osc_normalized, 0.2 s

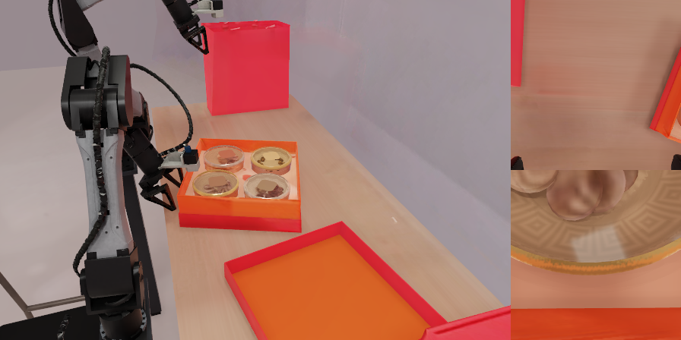R 132 26 37, 45 -21 -87, -37 -93 3, 93. L 278 356 313, 46 0 -89, 2 -100 1, 93. Camera 92 -737 586, 26 80 -54, 95 -30 1

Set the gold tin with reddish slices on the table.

[0.096, -0.064, -0.011, -0.035, -0.025, 0.022, -1.00, 0.000, 0.000, 0.000, 0.000, 0.000, 0.000, -1.00]
